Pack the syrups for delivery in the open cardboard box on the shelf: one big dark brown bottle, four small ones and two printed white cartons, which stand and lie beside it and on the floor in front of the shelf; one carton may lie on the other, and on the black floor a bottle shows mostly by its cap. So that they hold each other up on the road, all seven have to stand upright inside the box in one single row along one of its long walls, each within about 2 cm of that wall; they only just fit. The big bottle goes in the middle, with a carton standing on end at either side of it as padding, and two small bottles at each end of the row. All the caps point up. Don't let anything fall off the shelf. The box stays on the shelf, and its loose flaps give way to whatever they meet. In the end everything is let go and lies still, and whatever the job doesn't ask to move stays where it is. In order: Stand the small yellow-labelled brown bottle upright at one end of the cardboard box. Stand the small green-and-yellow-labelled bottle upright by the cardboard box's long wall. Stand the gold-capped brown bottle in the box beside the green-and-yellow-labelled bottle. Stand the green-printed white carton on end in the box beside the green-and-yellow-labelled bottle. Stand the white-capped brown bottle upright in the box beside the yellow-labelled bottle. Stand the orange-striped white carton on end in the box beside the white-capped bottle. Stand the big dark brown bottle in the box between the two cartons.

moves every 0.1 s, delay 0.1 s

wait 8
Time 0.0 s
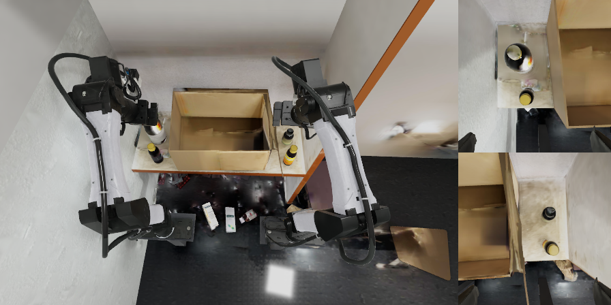C563 R547651356506588547600498492092 L433652359501589546600501495092

R505513497502501500460
R511525494504502500460
R516534488505502500480
R518534486507502500500
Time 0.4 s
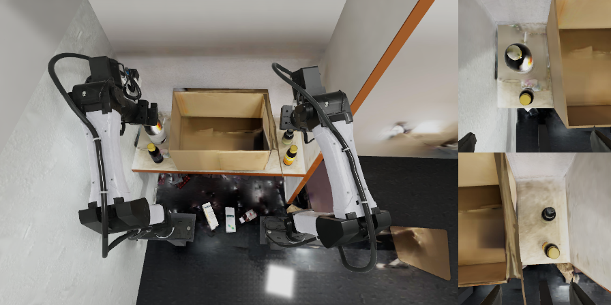C563 R549657356506587549599499490052 L433652359501589546600501495092

R517534486507502499500
R515536488508501499500
R515538490508501499500
R514536490508501499500
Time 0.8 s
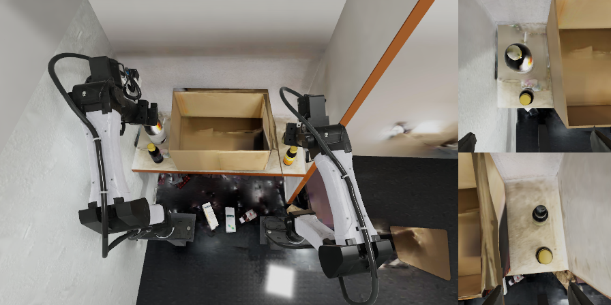C563 R554669352508582557599499486050 L433652359501589546600501495092

R510526492505501499500
R506522495504500499500
R505519500505500499500
R505520499504500499500
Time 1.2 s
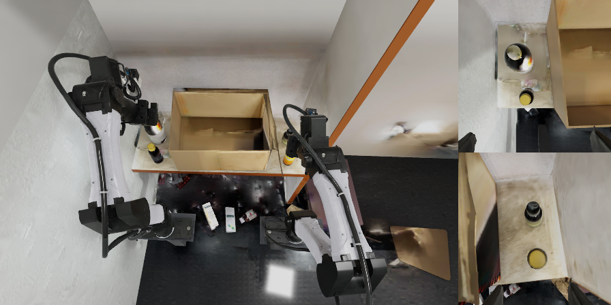C563 R557677351510578562599500485050 L433652359501589546600501495092

R504517499503500500500
R503513499
R502511500
R501509502
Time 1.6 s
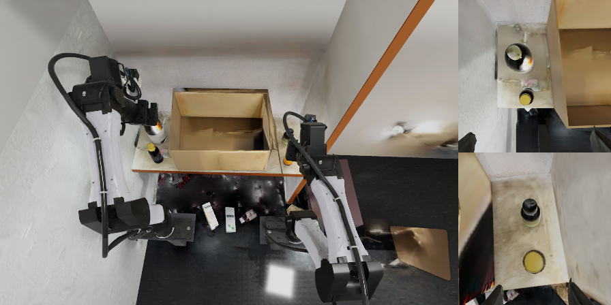C563 R559684351511575565599500484050 L433652359501589546600501495092

R501509502
R501510502
R501510502
R501507501
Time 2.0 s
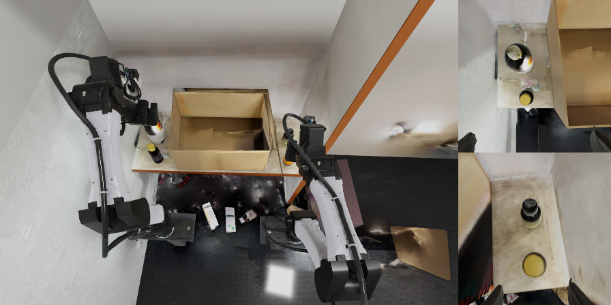C563 R559686352510575566599500484050 L433652359501589546600501495092

R501505500
R501503500
R501503500
R502503500
R502503500
R501503500
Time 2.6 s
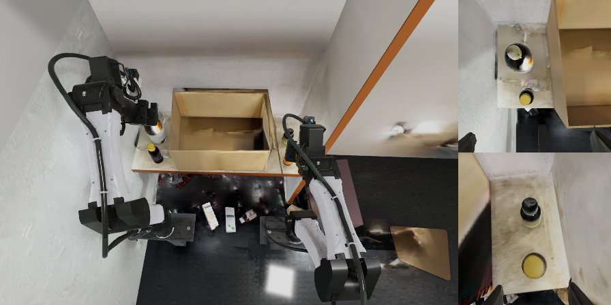C563 R559687352510575565599500484050 L433652359501589546600501495092

R500503500
R501503500
R501503500
R500503500
R501503500
R501503500
R500511504
R500518508
R500518505
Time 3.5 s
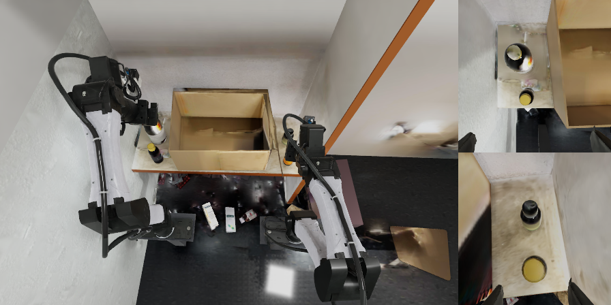C563 R559688353510574567599500484050 L433652359501589546600501495092

R501518504
R501516504
R501515504
R501515503
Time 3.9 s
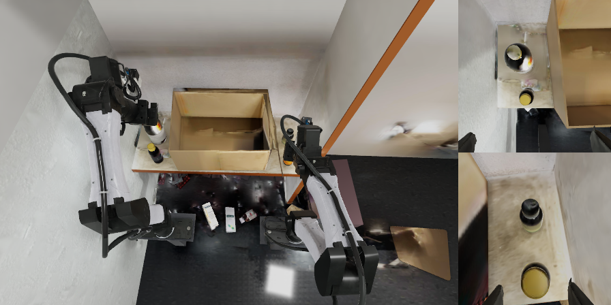C563 R559693355510574566599500484050 L433652359501589546600501496092

R501510501
R501509501
R502509502
R502512502
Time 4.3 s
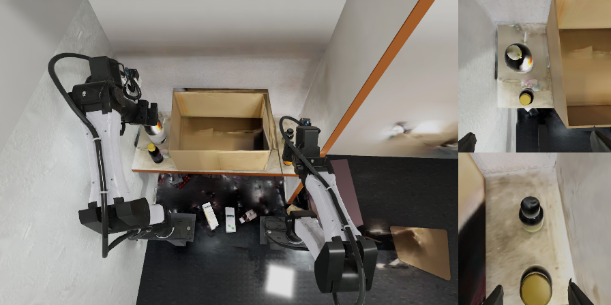C563 R559695356510575566599500484050 L433652359501589546600501496092

R502513501
R501510500
R501507500
R501504500
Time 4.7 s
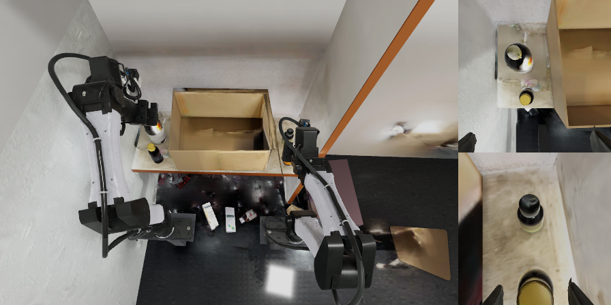C563 R559698357510575566599500484050 L433652359501589546600501496092

R501503499
R501503499
R501503499
R501503499
R501503499
R501503499
R501502499
hold
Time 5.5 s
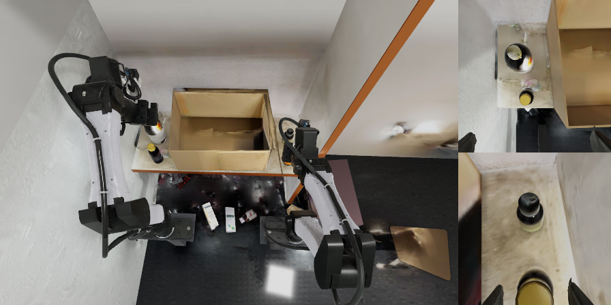C563 R559699357510575565599500484050 L433652359501589546600501496092

hold
hold
R500500500501500500460
R500500500501500500460
R500499500501500500472
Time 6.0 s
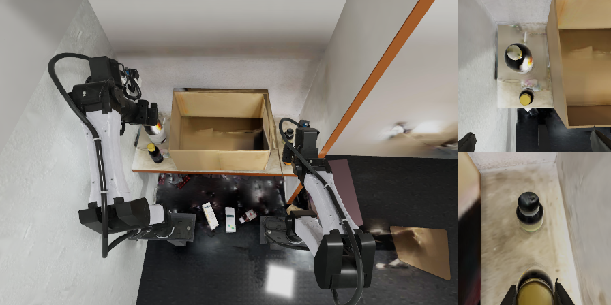C563 R559699357510575565599500485027 L433652359501589546600501496092

R500499500501500500475
R500499500501500500475
R500499500500500500475
hold
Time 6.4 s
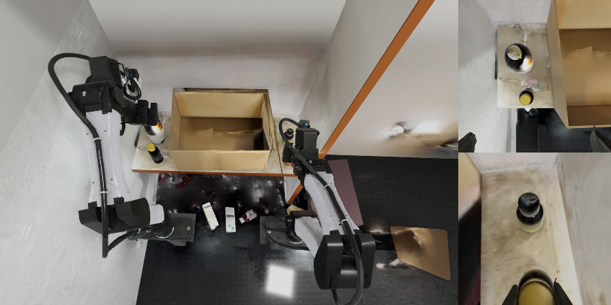C563 R559699357510575566599500485026 L433652359501589546600501496092

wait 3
R496486503
R492474507
R490458514503502500490
R487443523508504501490
R492428527513508502490
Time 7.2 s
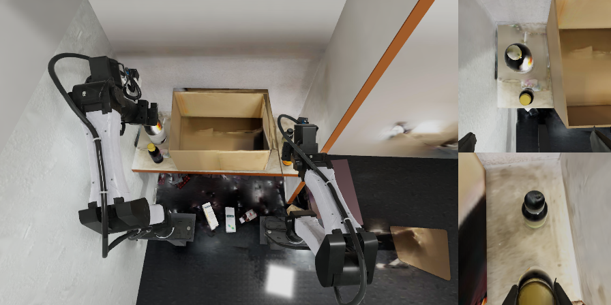C563 R557695357509577563599500486026 L433652359501589546600501496092

R496421528515512502490
R497417528517515504490
R497415528518516505490
R491417526518516509490
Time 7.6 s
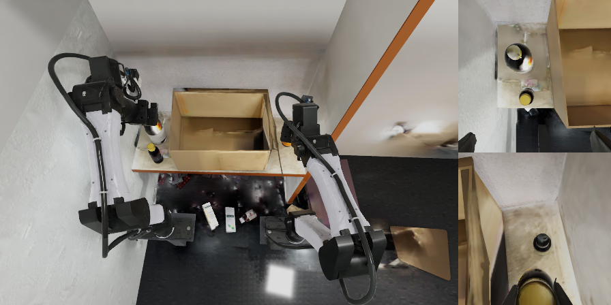C563 R555676364512571569598503480026 L433652359501589546600501496092

R485419526518516512490
R468435526513515517490
R454451525509514522490
R446483524501514521490
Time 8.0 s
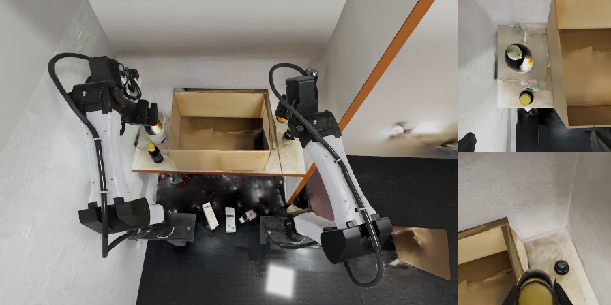C563 R546652374513562577594518470026 L433652359501589546600501496092

R446506522496516519490
R461531520491520509490
R475543519490523501490
R491550520491525491490
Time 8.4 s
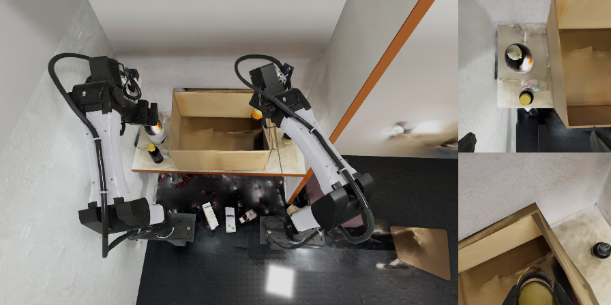C563 R529661380513574567587524457026 L433652359501589546600501496092

R500550521494525485490
R507542524498522484490
R510533526502518484490
R508515526506512489490
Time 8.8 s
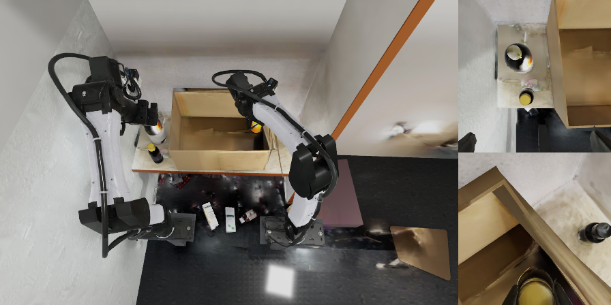C563 R529684385536581547579501438026 L433652359501589546600501496092

R506504526508508493490
R503492521509505496490
R502487516508504497490
R504486512507504498490
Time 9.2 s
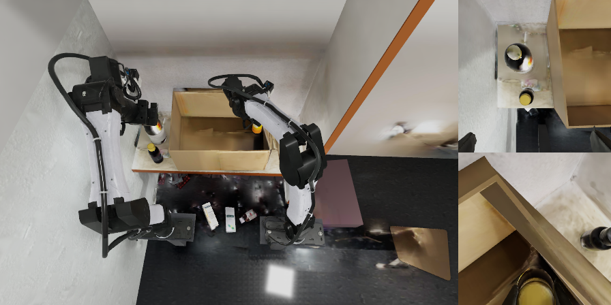C563 R529690390543579545576496435026 L433652359501589546600501496092

R504487511507504498490
R504488509506504498490
R503488509506504497490
R503488509506503497490
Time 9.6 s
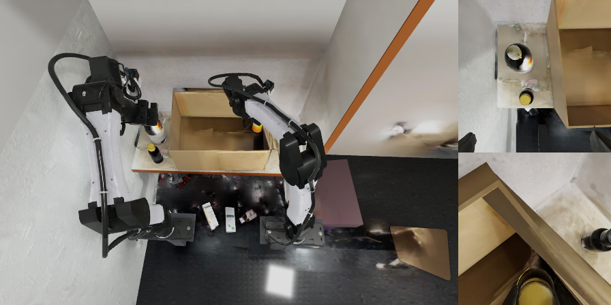C563 R529690390543578545575497434026 L433652359501589546600501496092

R503489509506503497490
R503489508506503497490
R503489508506503497490
R503490508506503497490
R503490508506503497490
R503490508506503497490
R503490508506503497490
R503490508506503497490
R502491507505503498490
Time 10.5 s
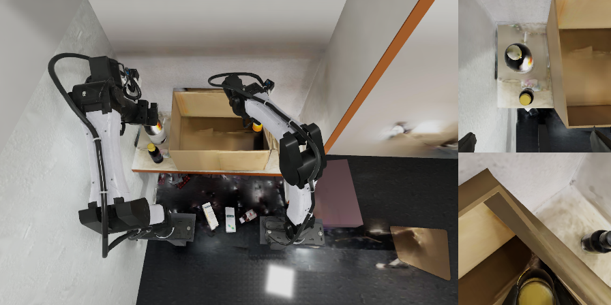C563 R530689391544577546574497433026 L433652359501589546600501496092

R501493505504502499490
R500496503
R500497502
R499498501
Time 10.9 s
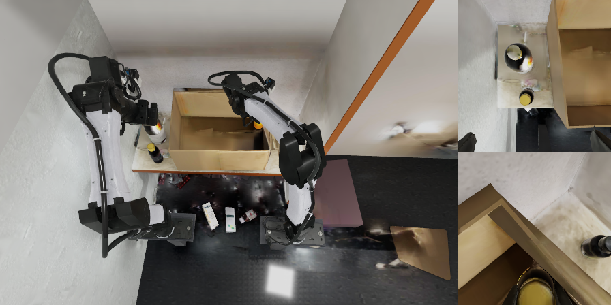C563 R530687392546575548573498432026 L433652359501589546600501496092

R499498501
R499498501
R499498501
R499498501
R499498501
R499498501
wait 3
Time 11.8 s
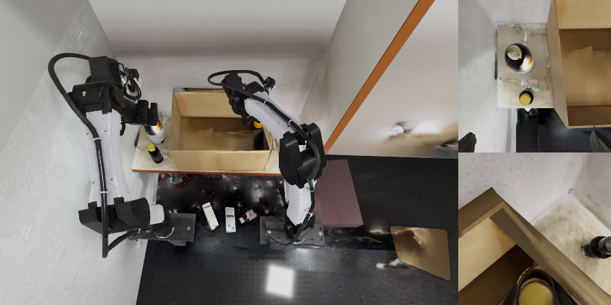C563 R530687392546574548573499432026 L433652359501589546600501496092

hold
R500505508
R499509515
R499515520
R502518520
R503513514
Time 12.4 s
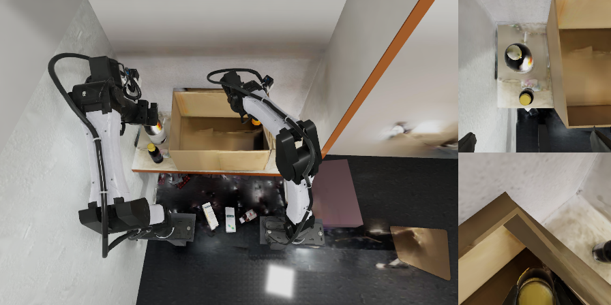C563 R529690398546574549572501431026 L433652359501589546600501496092

R502511511
R501510509
R501511509
R502512507
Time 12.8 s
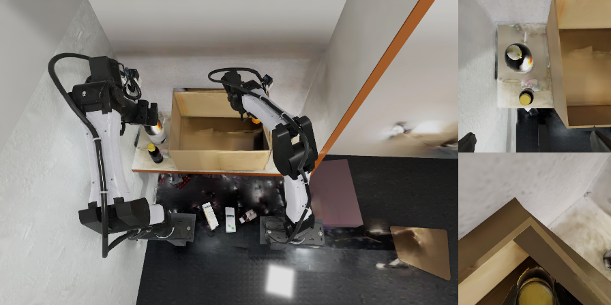C563 R529693402546574549572501430026 L433652359501589546600501496092

R501512505
R501511504
R501511502
R502512501
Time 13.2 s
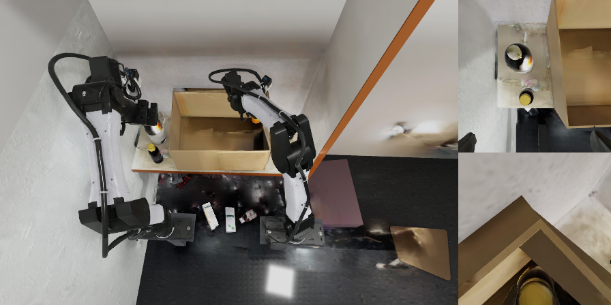C563 R529696404546573550572501431026 L433652359501589546600501496092

R503513499497498499490
R503513497497498498490
R504513495496498498490
R505513494495499498490
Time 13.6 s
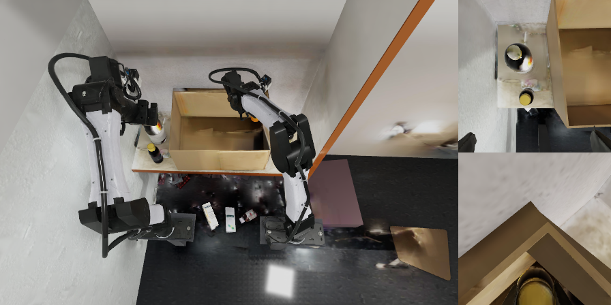C563 R529696405546573551572503431026 L433652359501589546600501496092

R505512494495499498490
R504512494495499498490
R504511494495499498490
R505511494496499498490
R504510494496498498490
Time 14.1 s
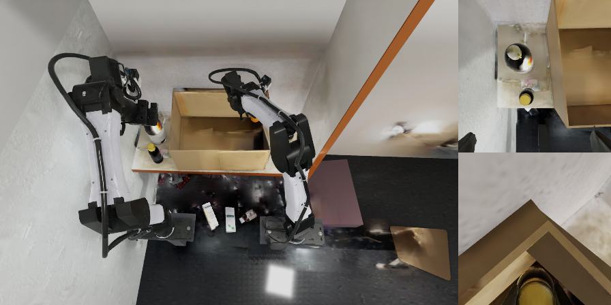C563 R529696405546573551572503431026 L433652359501589546600501496092

R505510494496498498490
R505510494495499498490
R505510494495499498490
R505510494496499498490
R505509494496499498490
R505510494496499498490
R505510494496499498490
R505509494496499498490
R505510494496499498490
R505510494496499498490
R505510494496499498490
R505510494496499498490
R505510494496499498490
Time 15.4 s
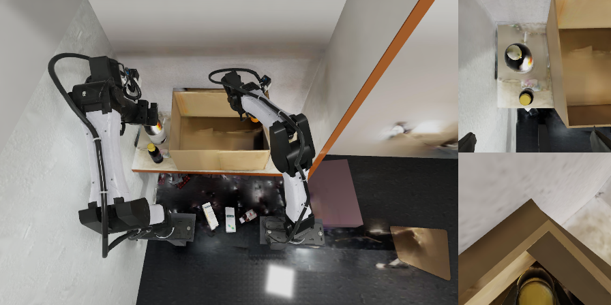C563 R529697405546573551572503431026 L433652359501589546600501496092

R504508495496499498490
R503505497497499499490
R502504497
R501503497
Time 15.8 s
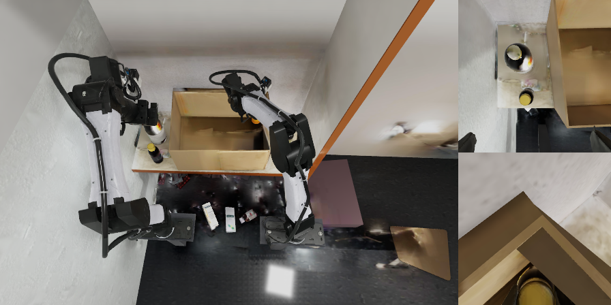C563 R529698405546573550573501431026 L433652359501589546600501496092

R501503497
R501503497
R501504497
R501503497
R501503497
R501503497
R501503497
R501503497
R501503498
R501503498
R500500498
R500497498
R500497499499500500514
R500497499499500501513
R499496500500500501510
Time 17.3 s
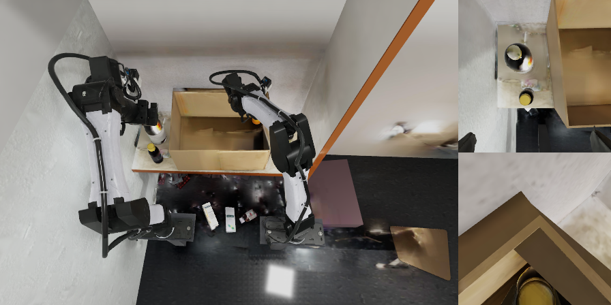C563 R530698404547573549573500431027 L433652359501589546600501496092

R498496502
R497496502
R497496502
R497491502
R497487502
R491476496
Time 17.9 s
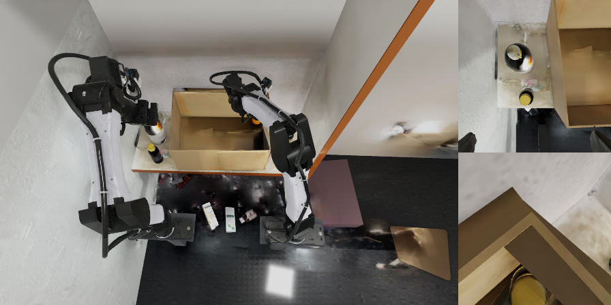C563 R531699403548574548573497431038 L433652359501589546600501496092

R483465491503499503500
R477457488505499504500
R471450486508499505500
R471435484514490510500
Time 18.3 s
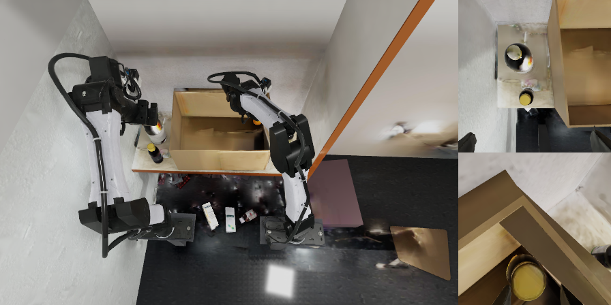C563 R529695398550576542573489433038 L433652359501589546600501496092

R474424483518482515500
R502427476517476514518
R524441470513472509518
R545472469507474502509
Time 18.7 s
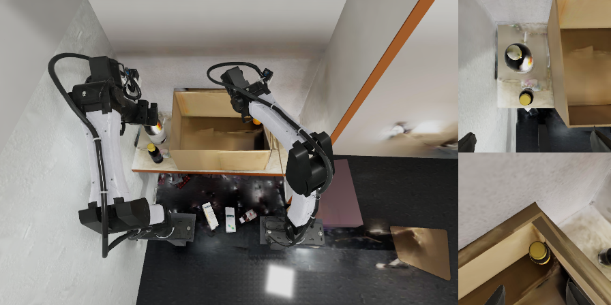C563 R526674393532570564582513445051 L433652359501589546600501496092

R557493472505477497500
R556513473504479493500
R552522473504480492500
R539536474505479489500
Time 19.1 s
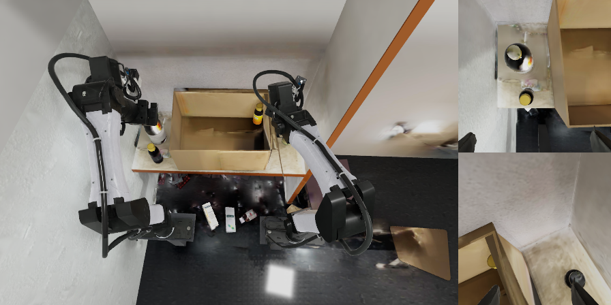C563 R550672383524562575589516458056 L433652359501589546600501496092

R528547476506478486500
R507555481504477485500
R493556486502478486500
R486542497501482491500
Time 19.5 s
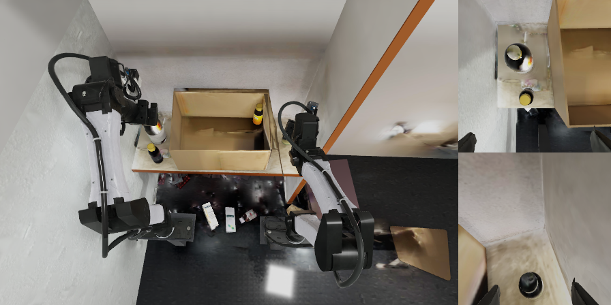C563 R563688375521552583596506472056 L433652359501589546600501496092

R489530505499488496500
R491516507499492499500
R492507505500494501500
R492500503501495502500
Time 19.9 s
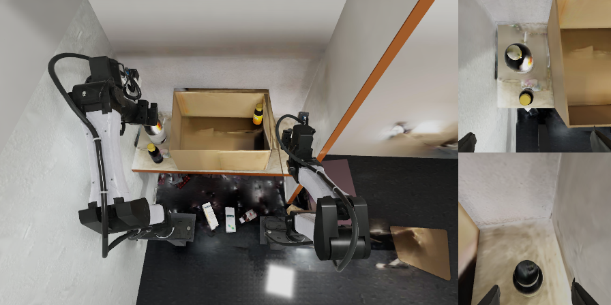C563 R562699375517551584598499481056 L433652359501589546600501496092

R493498503501496502500
R493498502501496502500
R493498502501497502500
R493498502501497502500
